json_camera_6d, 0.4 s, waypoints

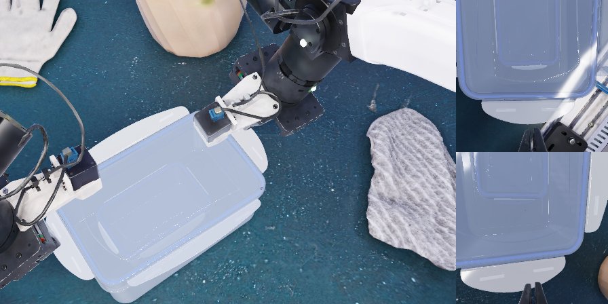R 27 -38 729, -38 42 83, -55 -82 16, 0. L -199 99 638, 29 31 91, 55 72 -42, 0. Camera 731, 0 -50 -86
{"right": {"position": [0.027, -0.038, 0.729], "rotation": [-0.745, 0.394, -0.539, -0.551, -0.819, 0.162], "gripper": 0.000}, "left": {"position": [-0.199, 0.099, 0.638], "rotation": [0.780, -0.625, -0.038, 0.554, 0.717, -0.423], "gripper": 0.000}}

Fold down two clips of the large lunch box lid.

{"right": {"position": [0.027, -0.031, 0.722], "rotation": [-0.730, 0.367, -0.577, -0.559, -0.806, 0.194], "gripper": 0.000}, "left": {"position": [-0.199, 0.101, 0.644], "rotation": [0.771, -0.636, -0.029, 0.570, 0.710, -0.415], "gripper": 0.000}}
